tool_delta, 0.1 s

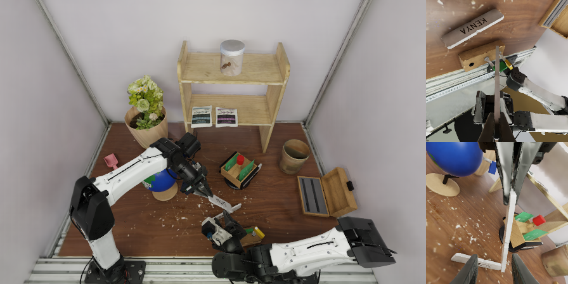R 27 728 266, -30 24 92, 71 -59 39, 37. L -14 686 331, 66 65 -39, 75 -59 30, 6. Camera 883, 0 77 64, 100 0 0

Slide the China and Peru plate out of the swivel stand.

R499512504491501501499 L498500499500499500494
